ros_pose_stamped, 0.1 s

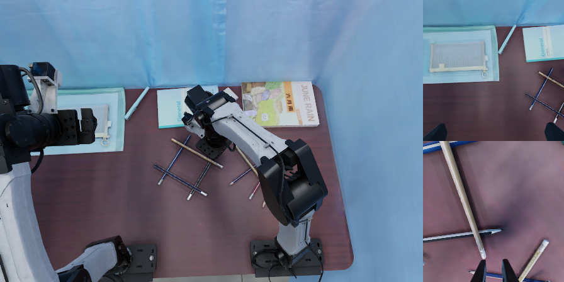R 290 -46 58, -6 -3 -100, 74 -68 -2, 18. L 273 268 313, 50 -1 -87, -1 -100 1, 95. Camera 15 -13 867, 35 -2 -93, -4 -100 1
right_pose: {position: {x: 0.2899, y: -0.0461, z: 0.0578}, orientation: {x: 0.915, y: 0.402, z: -0.035, w: 0.003}}
right_gripper: {position: 0.0179}
left_pose: {position: {x: 0.2734, y: 0.2675, z: 0.3135}, orientation: {x: 0.966, y: -0.001, z: 0.258, w: 0.007}}
left_gripper: {position: 0.0946}

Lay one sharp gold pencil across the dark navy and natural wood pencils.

right_pose: {position: {x: 0.2747, y: -0.1159, z: 0.0660}, orientation: {x: 0.952, y: 0.303, z: -0.036, w: 0.013}}
right_gripper: {position: 0.0183}
left_pose: {position: {x: 0.2733, y: 0.2675, z: 0.3135}, orientation: {x: 0.966, y: -0.001, z: 0.258, w: 0.007}}
